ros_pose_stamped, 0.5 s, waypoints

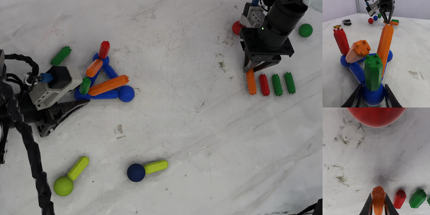R 362 -246 26, -20 -2 -98, 0 -100 2, 17. L 298 123 24, 34 -91 -24, -94 -35 1, 33. Camera 3 201 728, 34 -30 -89, -11 -95 27
right_pose: {position: {x: 0.3622, y: -0.2464, z: 0.0262}, orientation: {x: 0.995, y: -0.002, z: -0.102, w: 0.009}}
right_gripper: {position: 0.0170}
left_pose: {position: {x: 0.2976, y: 0.1229, z: 0.0245}, orientation: {x: 0.648, y: -0.449, z: 0.504, w: 0.354}}
left_gripper: {position: 0.0332}

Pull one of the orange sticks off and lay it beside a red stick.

right_pose: {position: {x: 0.3510, y: -0.2458, z: 0.0156}, orientation: {x: 0.992, y: 0.001, z: -0.130, w: 0.005}}
right_gripper: {position: 0.0000}
left_pose: {position: {x: 0.3013, y: 0.1264, z: 0.0236}, orientation: {x: 0.658, y: -0.440, z: 0.506, w: 0.343}}
left_gripper: {position: 0.0000}
